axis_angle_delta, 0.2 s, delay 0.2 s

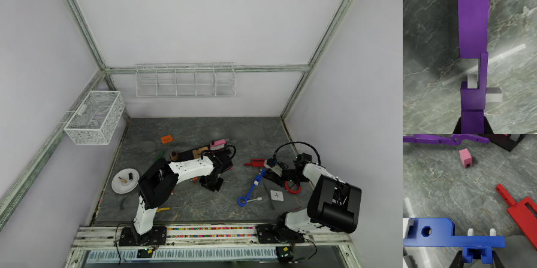R 260 -296 78, 36 62 -70, 87 -50 0, 26. L 200 -4 50, -5 -3 -100, -46 -88 5, 16. Camera -114 58 871, 64 -2 -77, -2 -100 1

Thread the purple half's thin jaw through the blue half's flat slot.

right rotation: 0.89 -0.36 0.29 0.2; gripper: 1.4
left position: -1.2 -4.3 3.5; rotation: -0.89 -0.09 0.45 18.0; gripper: 0.0
